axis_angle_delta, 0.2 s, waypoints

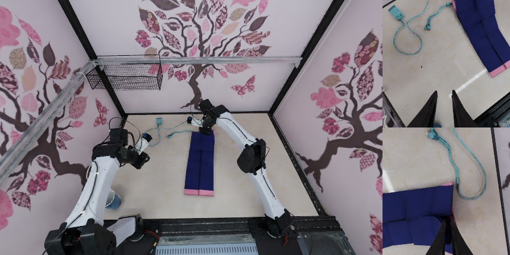R 492 -11 109, 28 26 -93, 94 -27 21, 11. L 281 279 173, 40 -29 -87, -58 -82 1, 29. Camera -55 59 799, 64 -1 -77, -2 -100 -1

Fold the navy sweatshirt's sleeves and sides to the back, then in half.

right position: -4.1 0.7 7.6; rotation: 0.38 -0.91 -0.18 2.8; gripper: 0.8
left position: 0.0 0.0 0.0; gripper: 2.8
